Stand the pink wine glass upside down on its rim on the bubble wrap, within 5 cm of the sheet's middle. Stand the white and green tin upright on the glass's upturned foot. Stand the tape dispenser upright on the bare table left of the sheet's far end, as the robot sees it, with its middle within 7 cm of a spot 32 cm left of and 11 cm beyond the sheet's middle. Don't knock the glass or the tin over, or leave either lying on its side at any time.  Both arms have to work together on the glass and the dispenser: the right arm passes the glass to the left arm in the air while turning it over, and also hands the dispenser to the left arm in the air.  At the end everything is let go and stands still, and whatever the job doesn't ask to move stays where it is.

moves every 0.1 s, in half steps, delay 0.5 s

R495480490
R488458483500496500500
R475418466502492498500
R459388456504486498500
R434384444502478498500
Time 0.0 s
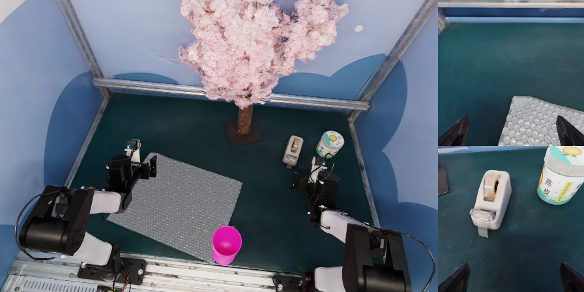C556 R586709359510558581599503486095 L432708377507544589600501491095

R419392438498472498500
R400424425492464499500
R391444416488458497500
R384462407488450497500
R384466403490446497500
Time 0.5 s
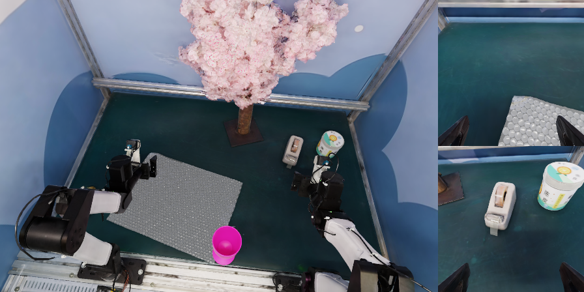C556 R581692354506553584600503491095 L432708377507544589600501491095

R387474397494442497500
R389476392496440496500
R398480383498436496500
R405480377500434498500
R419482369500432498500
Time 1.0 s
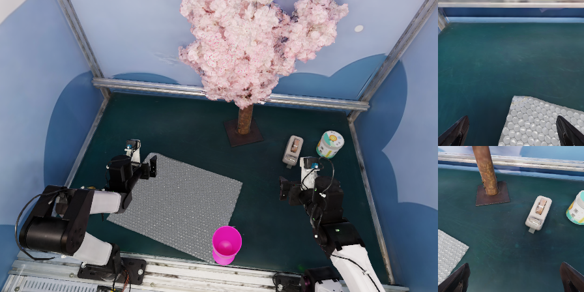C556 R559678339482553583598503520095 L432708377507544589600501491095

R424484365500428500500
R436486366500430498500
R445488367502432500500
R459486390502444500500
R474484418504460502500
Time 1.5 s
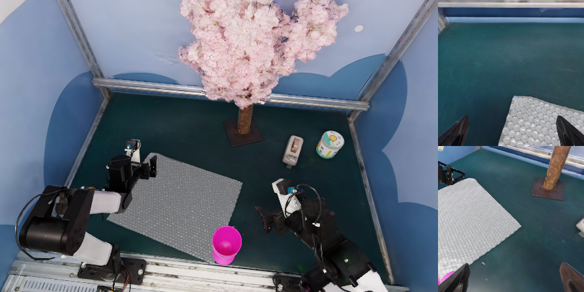C556 R538675317448553567580503561095 L432708377507544589600501491095

R490484461502482502500
R501480488504496504500
R506478501503504506500
R505476506505504506500
R504476504503504506500
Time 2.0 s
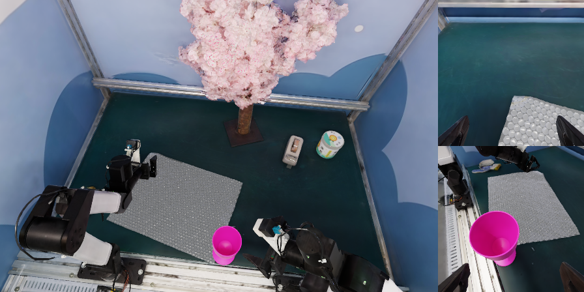C556 R526675292424555534543503590095 L432708377507544589600501491095

R504476504503504506500
R502478502503502506500
R502488502
R500496502
hold
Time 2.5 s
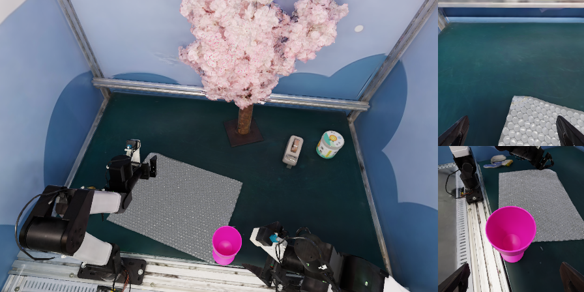C556 R526675290423555532540502592095 L432708377507544589600501491095

hold
hold
hold
R480512502
R460526506500496500500
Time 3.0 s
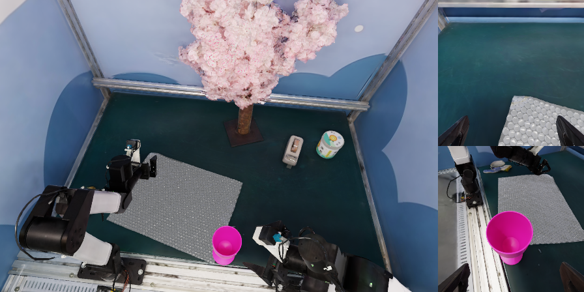C556 R526673291422553534541502591095 L432708377507544589600501491095

R445542513
R438560520500496500500
R438560524
R438550526503498506500
R440540524505498508500
R442536522505498510500
R453528517505498510500
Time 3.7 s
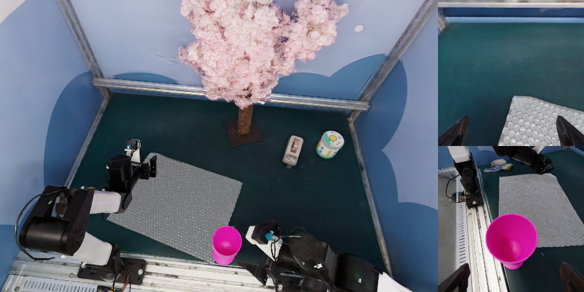C556 R520678292423555532540502592095 L432708377507544589600501491095

R463518514505500510500
R477506506505500510500
R486500503505498510500
R494504501505498506495
R498510498502500502495
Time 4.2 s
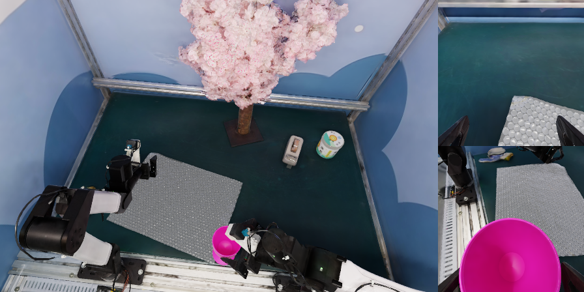C556 R511689296424557531540503592095 L432708377507544589600501491095

R500514496500498500490
R500516498500500500490
R500514496500500498490
R500508498500500498490
R500478500500500500490
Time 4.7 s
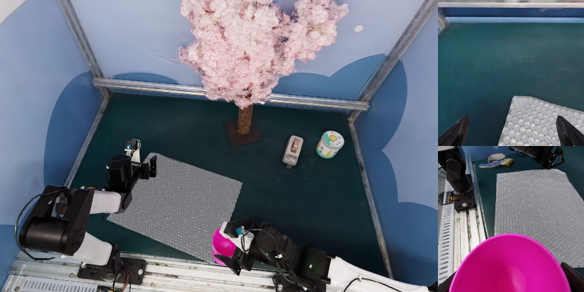C556 R508689298422553532540503592091 L432708377507544589600501491095

R500452500500500500490
R504428522487514509495
R506408544474526521495
R510428565459538530495 L509488487501498490495
R513458569449542535505 L515474472500498478495
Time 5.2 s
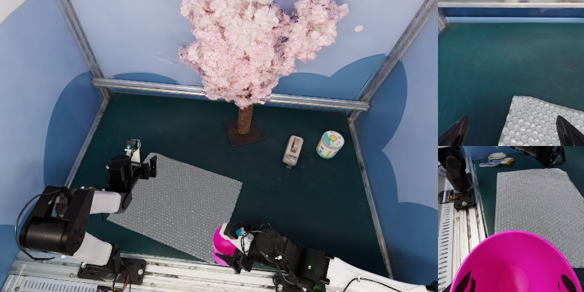C556 R508690297422554532539502592079 L432708377507544589600501491095

R508482565444542540500 L531450447502496458490
R503480566446542548500 L543432427502494441490
R497472569451544555500 L556430416499494430490
R497466573456546559500 L560442412492492422490
R499470574458546562500 L564458413486492419490
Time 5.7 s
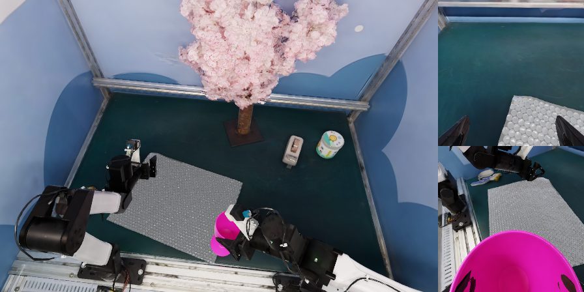C556 R510680307423550540555519581079 L433707376508544589600498492092

R502470578462546564500 L564470413482490419490
R502468580469546569500 L563478421480486420490
R502464582473548571500 L559480430482482421490
R504460584479550574500 L558482440482478421490
R509454590483552576500 L557480450486474421490
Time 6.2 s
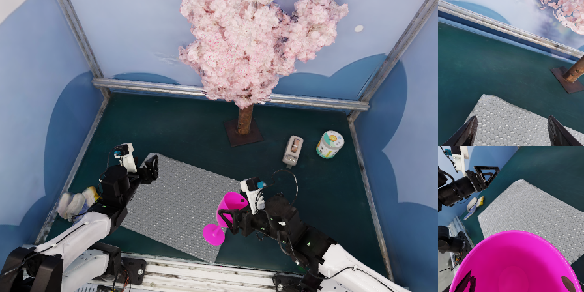C556 R511680321426544550567556549079 L446687361524529593590458489073

R513452593490554577500 L562476460488472419490
R518448597494556579500 L565466469494468416490
R521446592498556579500 L570458481498468414493
R525444590502558576500 L577444488503468409500
R524442576505550568500 L564432498507470413500
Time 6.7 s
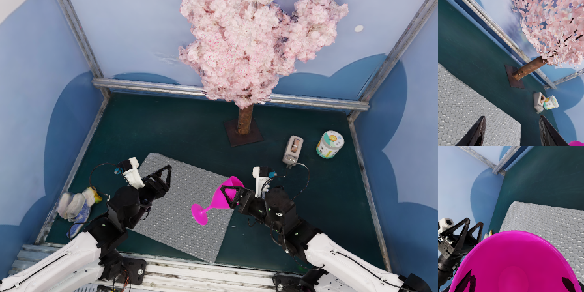C556 R511681334430530564551585515079 L466678345540520590559420492055

R520438564508542558500 L550426501508474421500
R510428545512528545500 L532426497508486435500
R501426532515516535500 L529434493507498451500
R500444518512508523500 L506454501505496469500
R499466510507504513500 L498476504502496484500
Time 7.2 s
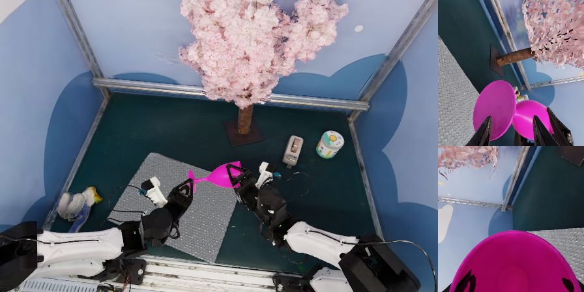C556 R512682348445516582522597495079 L483681338537515592532405502045

R497476508505504508500 L500486502501498492500
R497480508505502506500 L500490502
R497482508504502504500 L500492502
R496488504 L500494502
R498494502 L500496502
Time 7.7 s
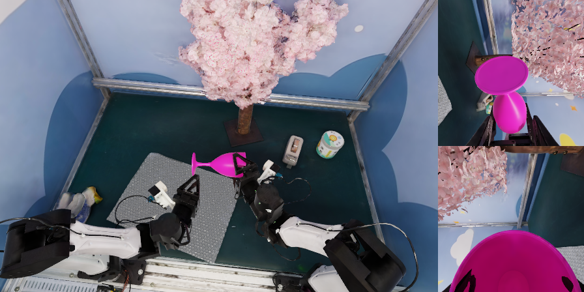C556 R514677355456504589502600496079 L489673338533502595504400500045

hold
hold
hold
R498502500500498500490 L510502523500494500500
L520506542500490500500
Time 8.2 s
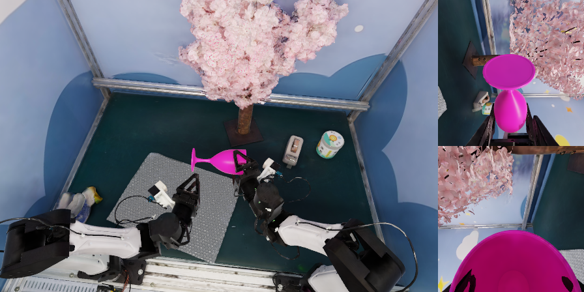C556 R513674356457501590499600499079 L489671338532501595501400500045

L529508566500488500500
L531508573500492498500
L527502570
L526500564
L523502546500506498500
L521504532500508500500
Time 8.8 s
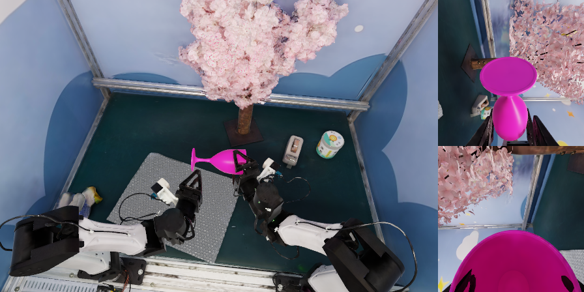C556 R513674356457501590499600498079 L491672344526501597502400500045

L517506514500508500500
L513506505498508500500
L510506501498506502460
L508506501498504502460
L506506501498504502478
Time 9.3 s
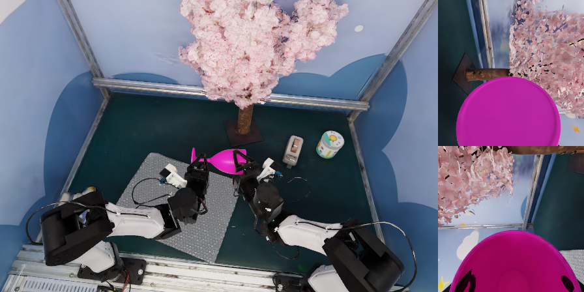C556 R513674356457501590499600499079 L494672357522500598500400500045

R500504500 L504506502500502502493
R500504500 L504506502500502502493
L504506502500502500493
L504504500
L502504500
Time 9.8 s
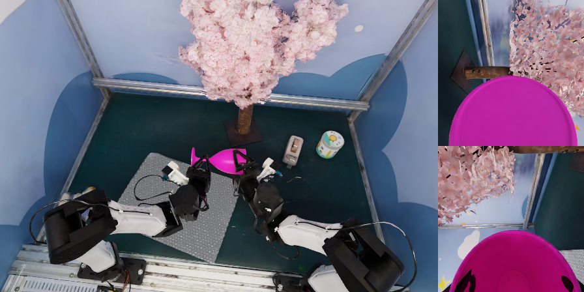C556 R513673356457500590499600499079 L495672358524500597500400500008

R500502498500500498517 L502504498
R502502498500500498517
R502502498500500498513
R502502496
R512502477 L498496498
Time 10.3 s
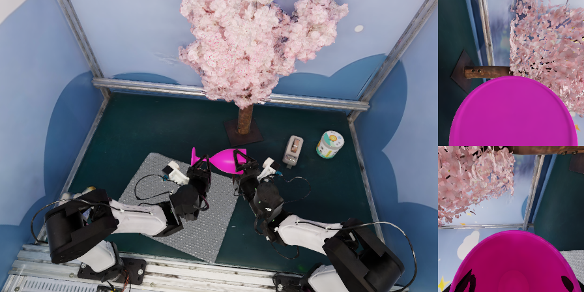C556 R513674356457500590499600499079 L495672358524500597500400500008

R520502456 L498496498
R533504428 L496496498
R540506414 L498496498
R559520424494506484500 L491496495503502512493
R573534441491510471500 L485496491506504521493
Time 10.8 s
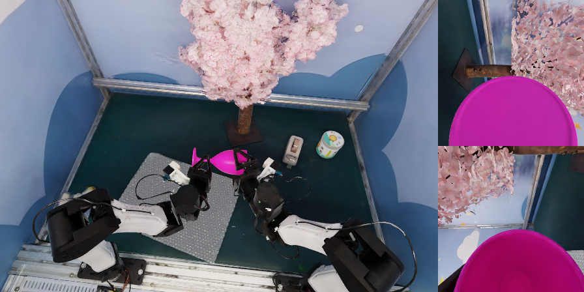C556 R513674356457500590499600499094 L496673358525501597501400501008

R583558486483514447500 L472496483510510543493
R585584522477516430500 L464492477516514557493
R583606548469514415500 L457492476519516570493
R572604553469508413500 L461500476520518578493
R565586552471502414500 L465510475520518584493
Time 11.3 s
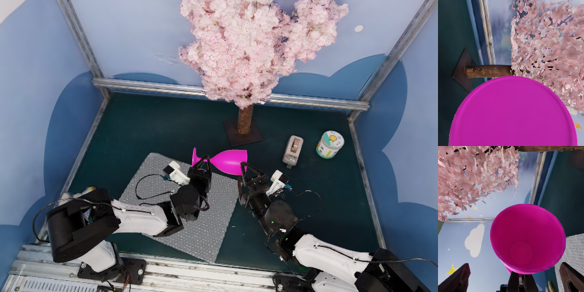C556 R521670340454498589498600502094 L495673357525501597504400500008

R563578548474500416500 L467518473519520589493
R567572548476500416500 L467526473519520591493
R571568549478502416500 L467530475519520593493
R575564551478504416500 L472540477517520593493
R577560551480506416500 L474548476517522595493
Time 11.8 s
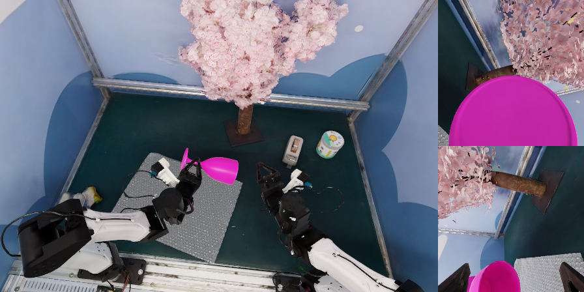C556 R538682349471525592539591487094 L487671353532500595538408487008

R584554552482508415500 L476556476517522595493
R590550553482508415500 L476562476517522593493
R592546553484510417500 L478566478517520591493
R590540553484510419500 L478568480517520589493
R575528543489508431500 L482568484513516571493
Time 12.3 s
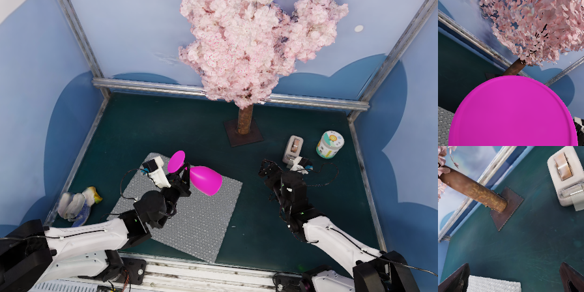C556 R551695359491548587575561474094 L479674348540506591574440471008

R562516536494508442500 L485570487509514555493
R544498522500506462500 L491562493506508536493
R530490515502506478500 L496550496504506520493
R521486510503506488500 L500528500505504506493
R517488508503506492500 L500514502508502497493
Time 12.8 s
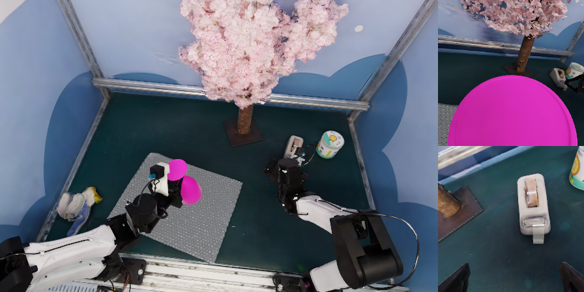C556 R565707369518558580593517467094 L473684345544517588590486458008

R517492504503506494500 L498512500
R514494503501506494500 L496512498
R512496503502506496500 L496510496
R508500501 L496512496
R504502502 L496512498
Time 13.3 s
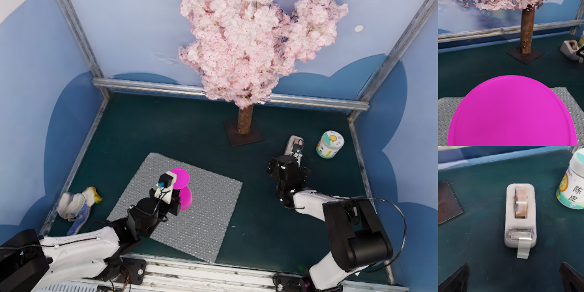C556 R569708372525555579595503468094 L472694344544523587589501454008

L496512498
L496510498
L496510498
L496510498
L496510498
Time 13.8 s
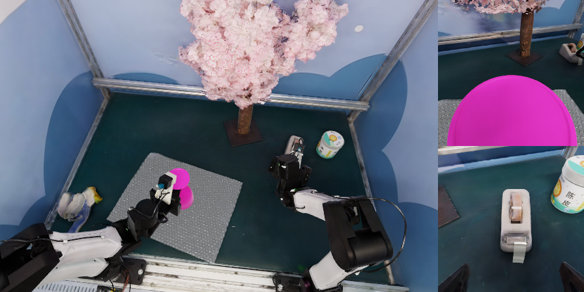C556 R571707372529554579594501465094 L472694344545521587589500454008

L496510498
L496510498
L498510498
L498510498
L498510498
